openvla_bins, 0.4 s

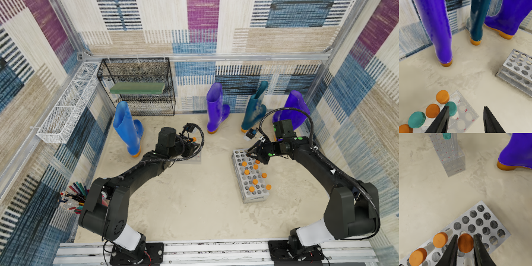R 219 87 857, -60 20 77, 49 -67 55, 20. L -23 45 884, 63 -20 75, 72 52 -47, 39. Camera 889, -1 -62 -78

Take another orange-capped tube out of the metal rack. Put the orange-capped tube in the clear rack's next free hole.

123 79 71 130 129 130 37 147 161 97 151 145 114 111
